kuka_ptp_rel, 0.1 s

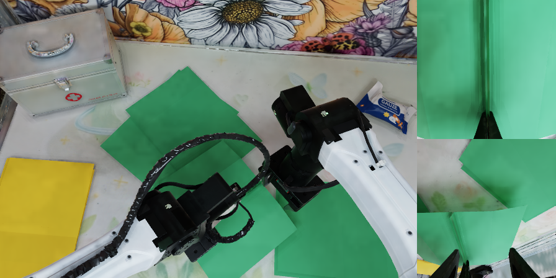R joints 24 118 105 -82 -13 72, 324 -118 124, -19 16 -97, -74 -67 3, 57. L joints -47 103 74 -50 -1 2, 251 35 79, 13 -13 -98, -75 -66 -1, 2. Camera 149 3 772, 40 3 -92, 8 -100 0

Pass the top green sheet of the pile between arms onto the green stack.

R: PTP_REL {A1 0.10, A2 0.01, A3 -0.13, A4 0.11, A5 -0.09, A6 0.07}
R: GRIP(56.8)
L: PTP_REL {A1 -0.43, A2 0.07, A3 0.01, A4 0.07, A5 0.04, A6 -0.30}
L: GRIP(0.0)
